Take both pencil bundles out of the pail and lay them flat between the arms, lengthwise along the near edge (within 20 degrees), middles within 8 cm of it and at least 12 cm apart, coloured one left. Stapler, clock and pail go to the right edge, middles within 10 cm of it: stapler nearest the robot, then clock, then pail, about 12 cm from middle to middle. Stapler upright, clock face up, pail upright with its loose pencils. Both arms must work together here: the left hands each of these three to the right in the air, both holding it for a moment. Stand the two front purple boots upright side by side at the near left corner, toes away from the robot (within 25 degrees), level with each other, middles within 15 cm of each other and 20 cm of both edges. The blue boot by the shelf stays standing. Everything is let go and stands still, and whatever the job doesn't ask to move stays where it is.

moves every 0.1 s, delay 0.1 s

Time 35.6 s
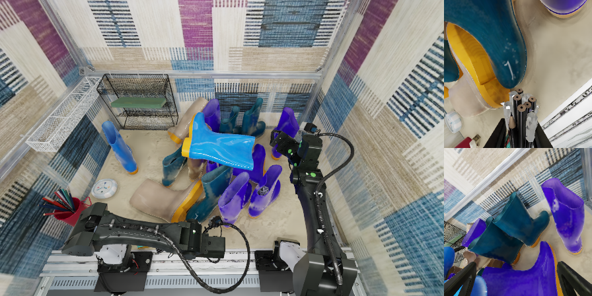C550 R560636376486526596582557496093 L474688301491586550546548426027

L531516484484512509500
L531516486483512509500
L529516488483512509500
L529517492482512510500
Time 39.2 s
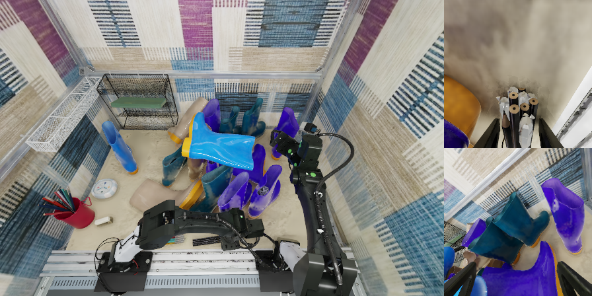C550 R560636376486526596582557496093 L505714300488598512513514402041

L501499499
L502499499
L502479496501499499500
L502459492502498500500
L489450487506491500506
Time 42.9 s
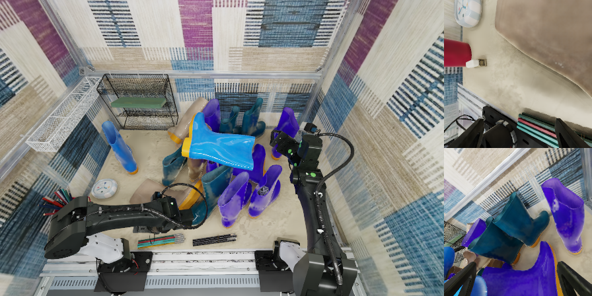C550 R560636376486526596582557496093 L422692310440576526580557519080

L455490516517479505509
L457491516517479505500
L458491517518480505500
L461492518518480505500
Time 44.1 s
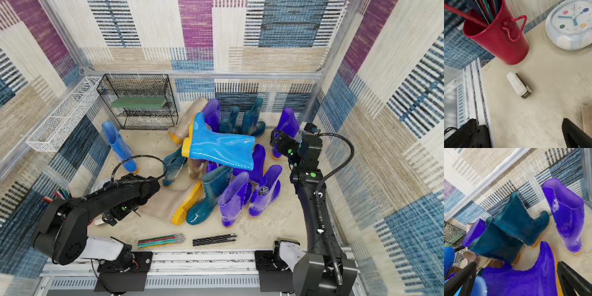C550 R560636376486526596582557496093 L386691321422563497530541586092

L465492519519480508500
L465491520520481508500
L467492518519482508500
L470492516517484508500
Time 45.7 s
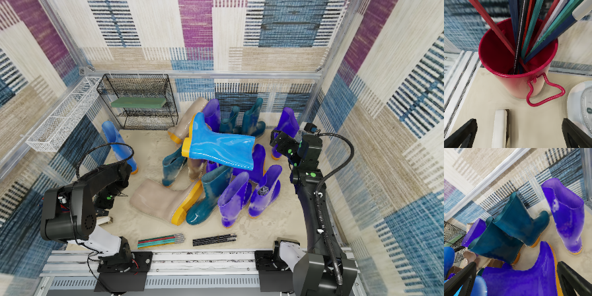C550 R560636376486526596582557496093 L364692326424561475478512597092

L494491505503500505500
L494491505503500505500
L494491504503500505500
L495492504503500504500
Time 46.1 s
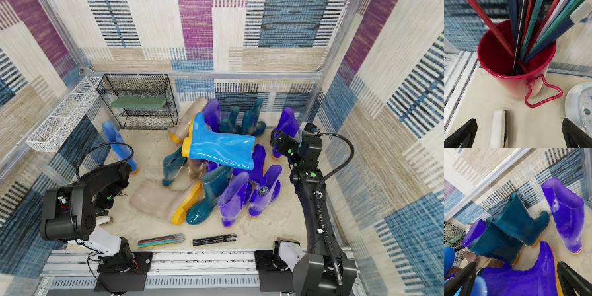C550 R560636376486526596582557496093 L363692327424560476478510597092

L496494503502500503500
L498495502
L499497501
hold
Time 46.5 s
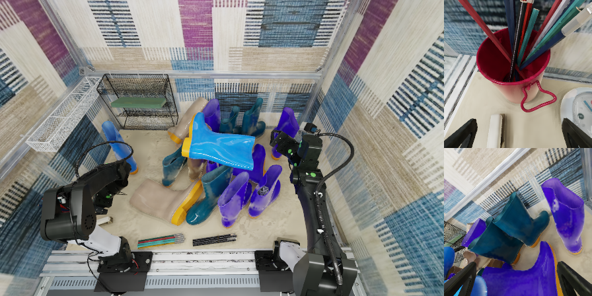C550 R560636376486526596582557496093 L362690328422558477477508597092

hold
hold
L494500500504494501500
L488501500507489501500
L482508497507488501500
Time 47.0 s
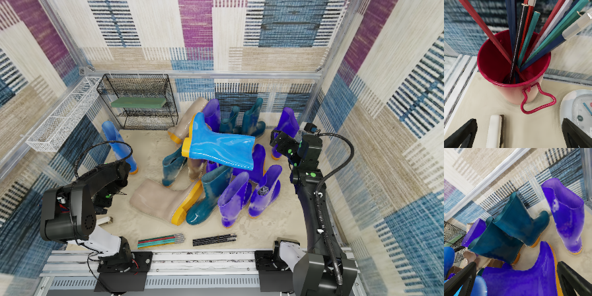C550 R560636376486526596582557496093 L361690328422558476475506597092

L480516495504490501500
L480523493501495500500
L483525493
L487522494497501498500
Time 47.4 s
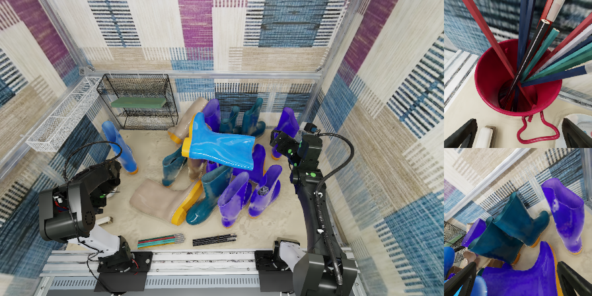C550 R560636376486526596582557496093 L354692326424558471463497593092

L493516499497503498500
L497511501497503498500
L497511498496503498500
L494511495496502498500
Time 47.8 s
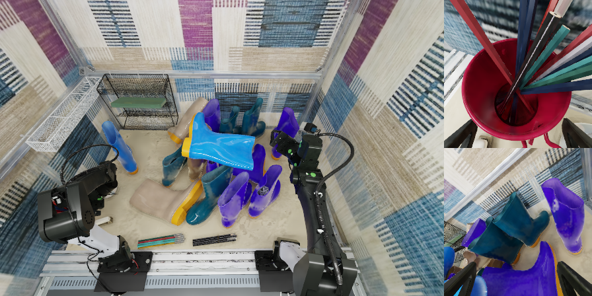C550 R560636376486526596582557496093 L351694326424559472463496593092

L492511493495502498500
L492510494496502498500
L494509495496502498500
L494509495497502499500
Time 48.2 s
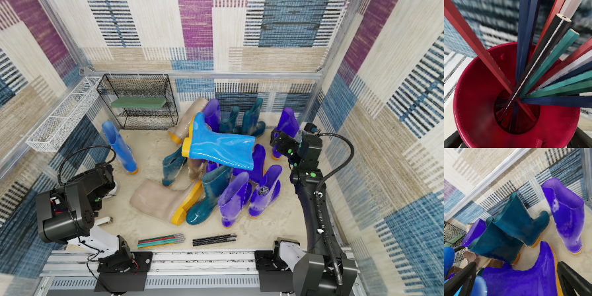C550 R560636376486526596582557496093 L348696325424559471463497593092

L494509495497502499500
L494508495497503498500
L497506497497503499500
L499505499498503499500
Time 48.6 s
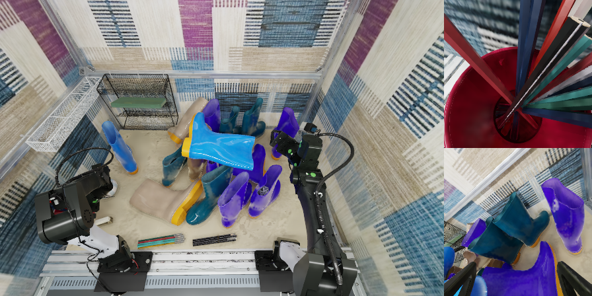C550 R560636376486526596582557496093 L346697323424558471463498593092

L501505499498502499500
L501504499
L502504499
L501504499
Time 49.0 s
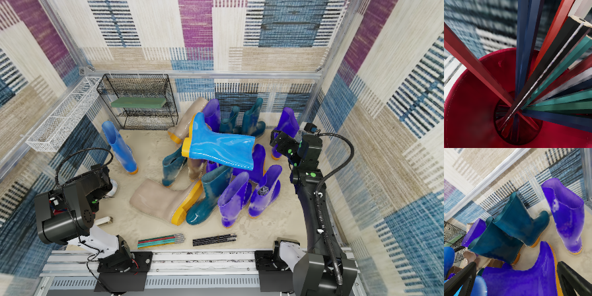C550 R560636376486526596582557496093 L346697323424558471464499593092

L501504499
L501503499
L501502500
hold
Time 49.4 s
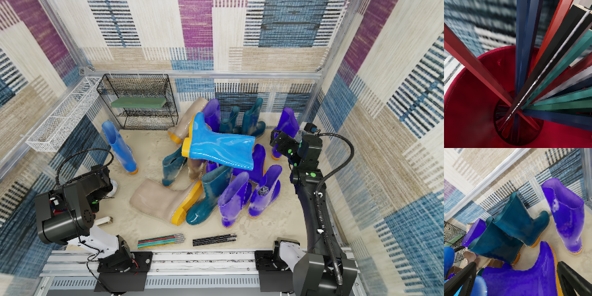C550 R560636376486526596582557496093 L346698323424558471464500593092

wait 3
L501501500500500499493
L501501500500500499493
L501501500500500499486
L501501500500500499493
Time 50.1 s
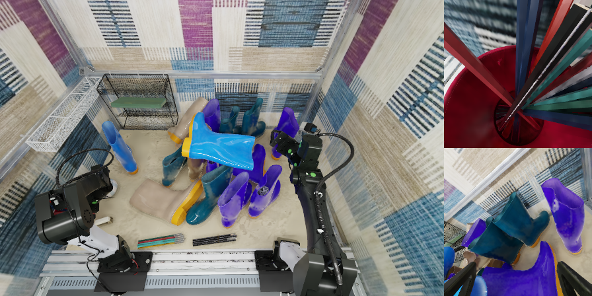C550 R560636376486526596582557496093 L346698323424558471464500593090

L501501499500500499493
L501501500500500499493
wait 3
L501486499
L501472500
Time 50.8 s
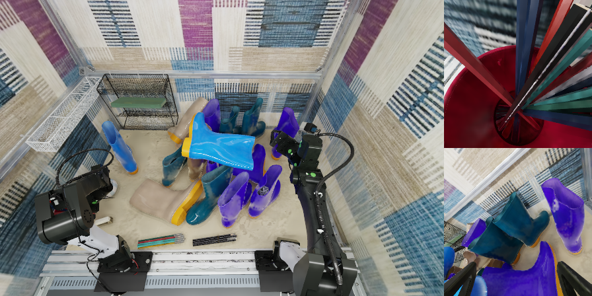C550 R560636376486526596582557496093 L346698323424558471464500593090

L503457500500502500490
L503445502501504502490
L501449502501503505490
L508451502500510505490
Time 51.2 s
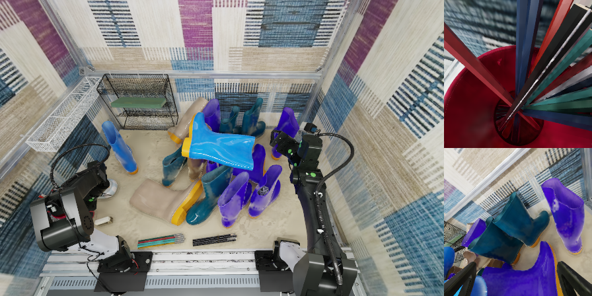C550 R560636376486526596582557496093 L348690323427562473466501594090

L515454503499516505490
L514460502499515505490
L516461502500518506490
L517466503498520505490
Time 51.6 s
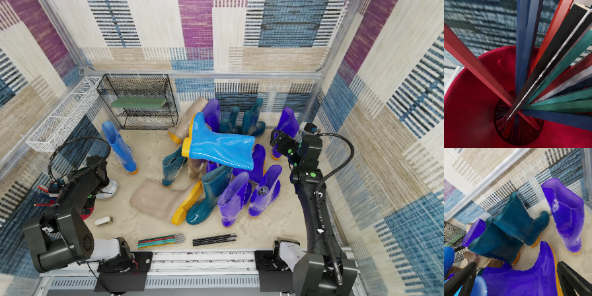C550 R560636376486526596582557496093 L353679324424563484480499598090

L521467504499524505490
L522467505500526505490
L521469505500526505490
L521471506500526505490
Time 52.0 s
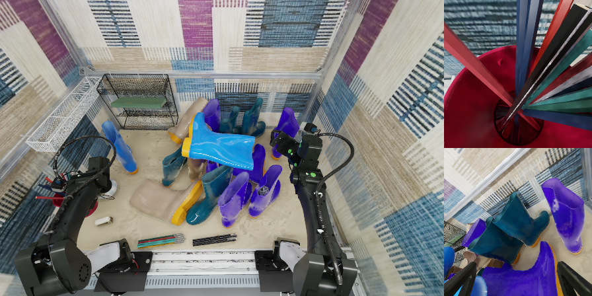C550 R560636376486526596582557496093 L361672325422563504505500600090

L521472507501526505490
L522472507501526505490
L522473507502526505490
L522473508503526504490
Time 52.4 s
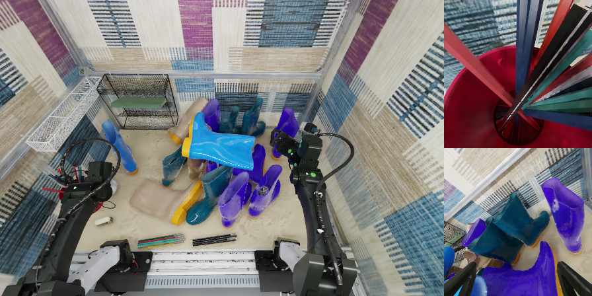C550 R560636376486526596582557496093 L370666325426563525533501594090

L522472509504526504490
L523470509505526504490
L524468510506526503490
L525465511507526503490
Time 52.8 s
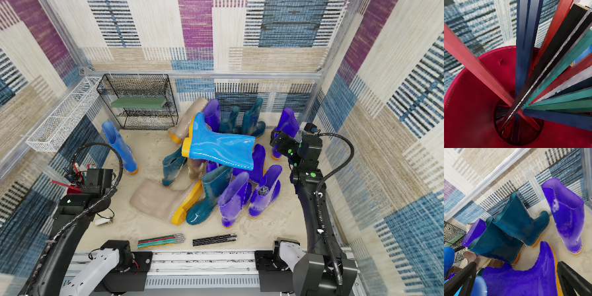C550 R560636376486526596582557496093 L378663325436564543559504581090

L525462512509526502490
L527461512510527501490
L528462512510527501490
L530462511511527500490
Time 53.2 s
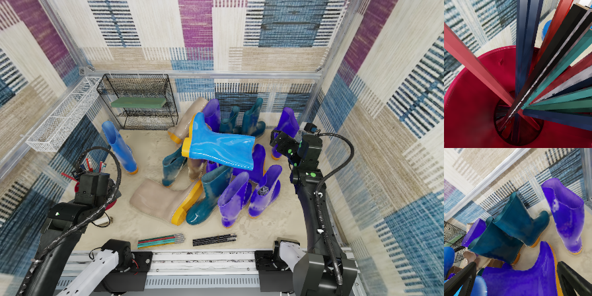C550 R560636376486526596582557496093 L386658325451565558579504561090

L531460511511527499490
L532459511512527499490
R489494491502493497500 L532459511512527498490
R478489482503486494500 L534459511513527498490
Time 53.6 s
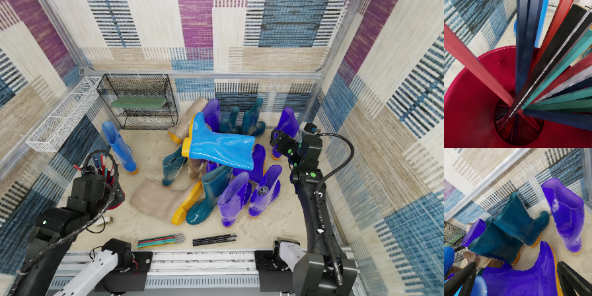C550 R560636376486526596582557496093 L396654325470566569593505537090

R478489481503486494500 L525463510513519497490
R473486476504482493500 L527462510514520497490
R468486474504479492500 L529460510514521496490
R473489479503482493500 L524461510514517496490
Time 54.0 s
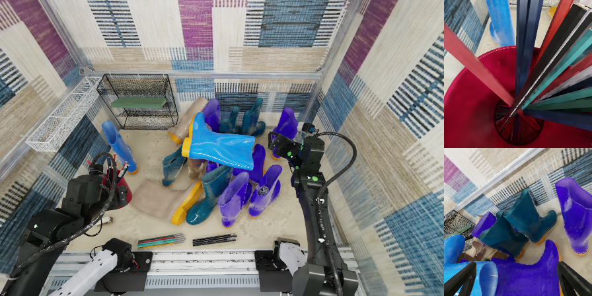C550 R555633371476524594585552508093 L403651325486568572599504515090

R469485475504480492500 L529458510515519494490
R466483472505478491500 L532458510514521494490
R470486476504481493500 L528461511514517495490
R468485473505479492500 L531459511513519494490
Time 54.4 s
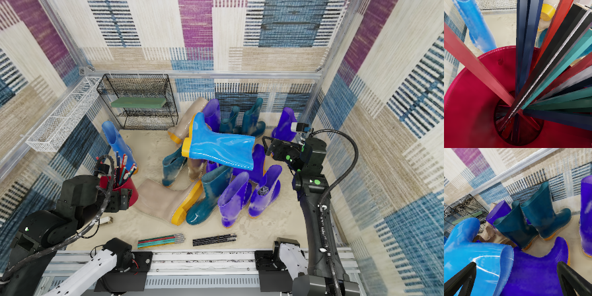C550 R547630365462523590585546524093 L410648323501567574600503495090

R466486471505478492500 L535459511513521494490
R472489475504481493500 L529461511513517493490
R470487471505480493500 L534459510514520493490
R468487468506478492500 L537457509514522492490
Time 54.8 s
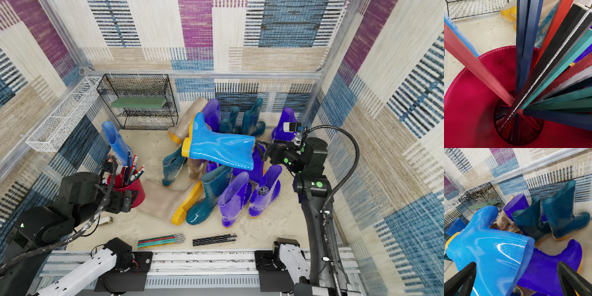C550 R539626359448522583583539541093 L417645323515569571597502477090

R473490474504481493500 L531458510514518492490
R471490471505479493500 L535456510514520491490
R469491468505478492500 L539456509514522491490
R464493463505474491500 L546452508514527491490
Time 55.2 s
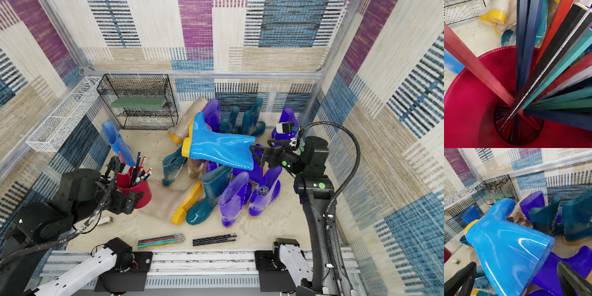C550 R532623353436522574576531557093 L424642322528569566592501460090

R463494460506472491500 L551451506514529490490
R465499460506472491500 L552451505513530489490
R466504460504472491500 L552452503513530489490
R467507460504472491500 L552451502513530488490
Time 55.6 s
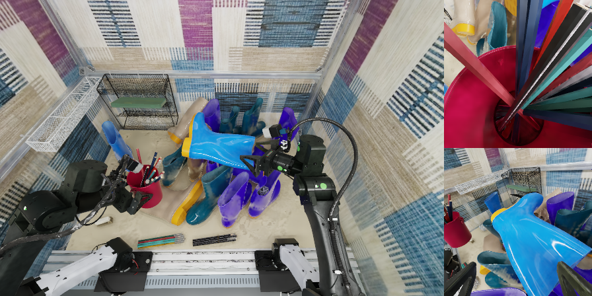C550 R521620342421524557561519577093 L436638321545570555579498438090

R468506460505472491500 L553451500513531488490
R478506471503480494500 L540455501513523488490
R481506474502481495500 L538456501513522487490
R484506475502483495500 L536459500513520487490
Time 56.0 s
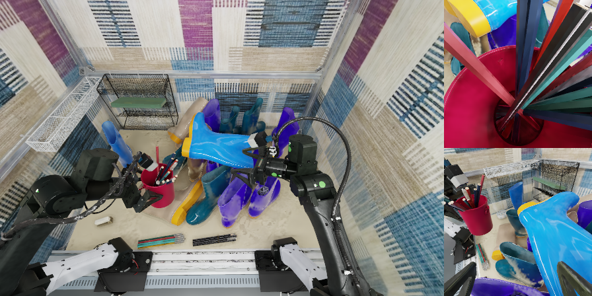C550 R512620333412528539543510590093 L447635320558571541561496421090

R482504473502482495500 L537457499513521487490
R487502479501486497500 L531458500513517486490
R490503482500488497500 L528459501512515486490
R491503483500489498500 L525461501512513487490
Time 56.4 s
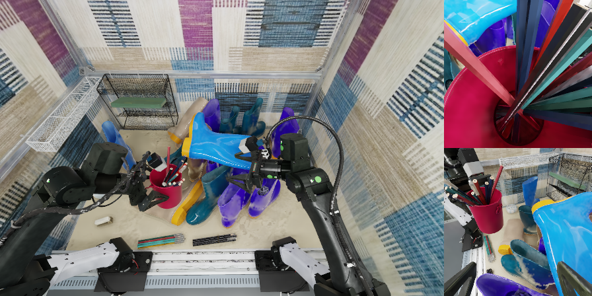C550 R507622329409532527530506595093 L454633319564570532549495413090

R491501481501489498500 L526460501512513487490
R491501482500490499500 L525461501511512486490
R492501485500491499500 L524463501511512486490
R493501486499491499500 L523463501511511487490
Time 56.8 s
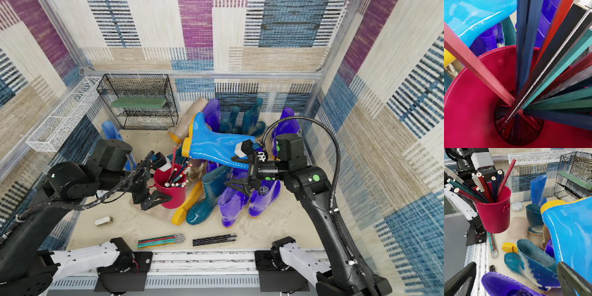C550 R505623325408534520523504597093 L457632319567570526542495409090

R493500487499491498500 L523462501511511487490
R494500487499492499500 L522462501511510486490
R495500488499493499500 L519464501510509486490
R498501490498495500500 L516466501510507487490
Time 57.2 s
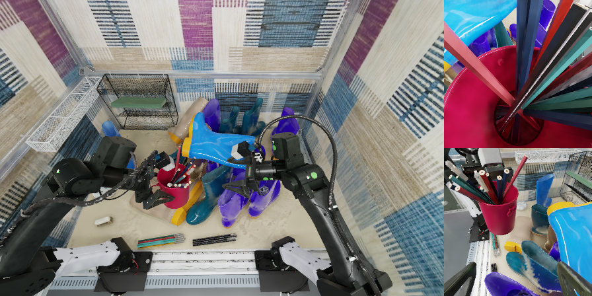C550 R503623324408535516518502598093 L460631318568569523536495407090

R498500492498496500500 L515466502510506487490
R499500493498496500500 L514466502510505487490
R498499493498496500500 L514466502510505487490
R498499493498497500500 L514466502510505487490
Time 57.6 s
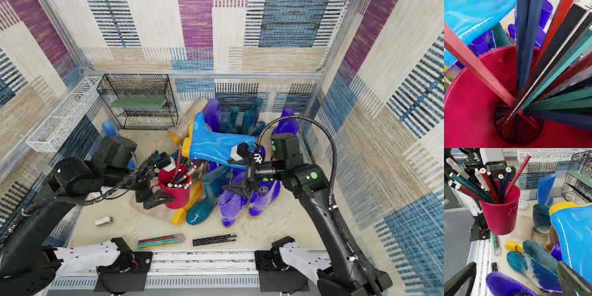C550 R503623323408536515516502599093 L460630318569569521535494406090

R499499493498497501500 L513469503510504488490
R499500495 L511475505509503490490
R500499497 L509482506507502492490
L506486506506501494490
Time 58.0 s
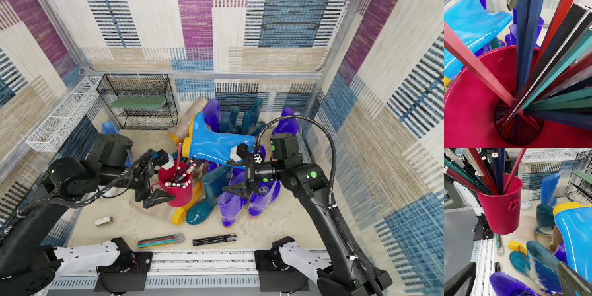C550 R502623322407536512514503599093 L463625317574564521531496405090

L504489505505500495490
L501492504504499497490
L500496502
hold
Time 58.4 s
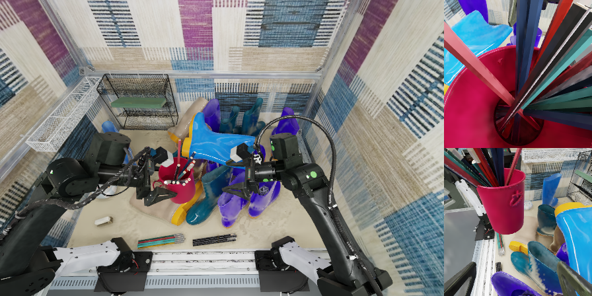C550 R502623321407536511513504599093 L464622318578559523529498404090

L499502502
L499503502
L499504501
L499504501
L499503501
L499503501
L499503501
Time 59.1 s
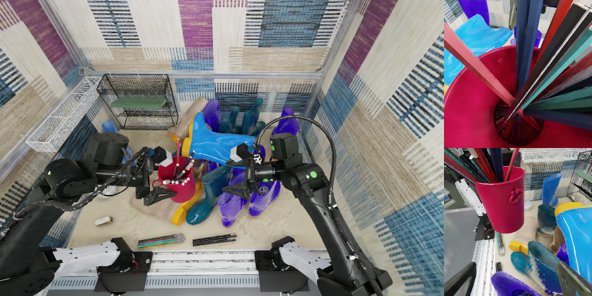C550 R502623321407536511513504599093 L464621318578558524530499404090

L499503501
L499503501
L500503500
L500503500
R494501491502494498500 L511500497499507501490
R489502484503489497500 L519498496499512501490
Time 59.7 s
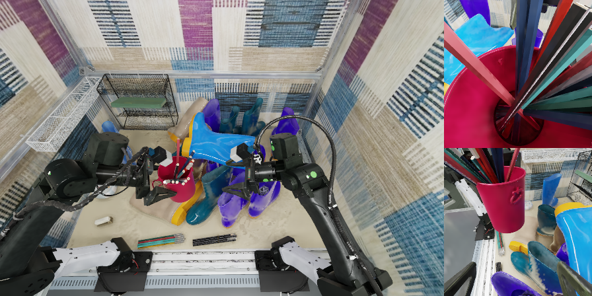C550 R502623321407536511513504599093 L464622318578558524530500405090

R486504481503486496500 L524496495499516501490
R490506488501491496500 L518494492500513499490
R495507495500496496500 L515492489500513498490
R499506498499499497500 L513490487500513498490
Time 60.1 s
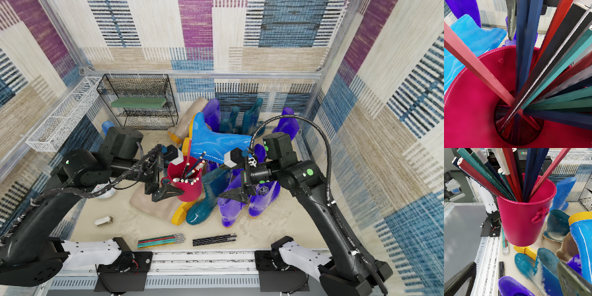C550 R499623317407537501501500600093 L470623320578560516521499402090

R500504500 L514490488500513498490
R500504501 L514493490500512498490
R499504501 L511495489499511499490
R499504501 L510494489499510499490
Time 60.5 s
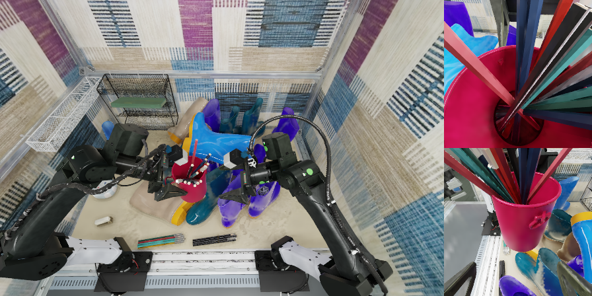C550 R499623316407538500500499600093 L474621319579560510513499401090

R500503501 L510493489499510498490
R500502501 L509494489499510498490
L506495490499508498490
L504496490499507499490
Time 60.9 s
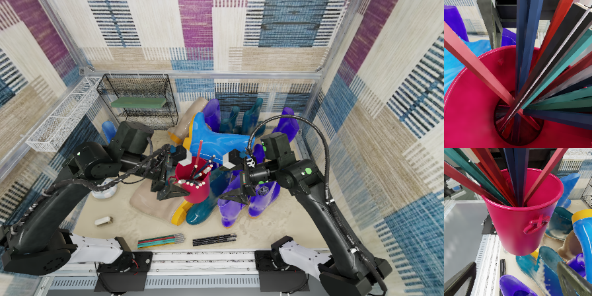C550 R498624316408539500500501600093 L476621318580560506508500400090

L503496490499506499490
L502495491498505498490
L502495491498505498490
L502496492498504498490
